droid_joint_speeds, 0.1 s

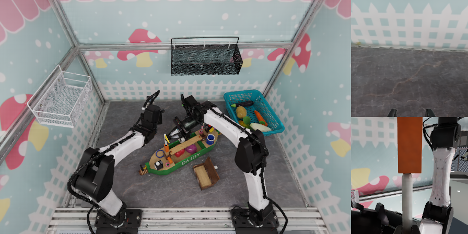R joints 35 123 113 -63 -74 108, 277 85 249, -48 83 -27, -87 -50 0, 7. L joints -25 94 63 4 -28 -11, 464 175 210, 90 10 -42, 9 -100 -4, 24. Camera -118 47 886, 63 0 -78, 0 -100 0

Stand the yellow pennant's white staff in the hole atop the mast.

[0.00, 0.00, 0.01, -0.01, 0.00, 0.00, 1.00, 0.00, 0.00, 0.00, 0.00, 0.00, 0.00, 0.74]
